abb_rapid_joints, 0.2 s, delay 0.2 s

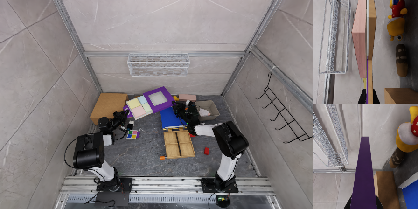R joints 25 108 52 55 -7 88, 472 -56 201, 84 54 -3, -2 -3 -100, 23. L joints 12 94 28 64 48 91, 403 262 192, 81 -58 -1, -2 0 -100, 4. Camera -122 54 892, 65 1 -76, 1 -100 0
T_ROB_R: MoveAbsJ [25.5,108.4,52.2,54.5,-7.0,88.4], vmax, fine, tool0;
T_ROB_R: g_MoveTo 23.0;
T_ROB_L: MoveAbsJ [11.8,93.9,28.4,63.9,47.7,90.8], vmax, fine, tool0;
T_ROB_L: g_MoveTo 3.6;

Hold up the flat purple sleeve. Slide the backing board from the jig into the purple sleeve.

T_ROB_R: MoveAbsJ [23.5,109.7,54.6,53.3,-13.3,88.7], vmax, fine, tool0;
T_ROB_R: g_MoveTo 0.0;
T_ROB_L: MoveAbsJ [11.3,93.7,28.1,64.0,47.2,90.8], vmax, fine, tool0;
T_ROB_L: g_MoveTo 0.0;
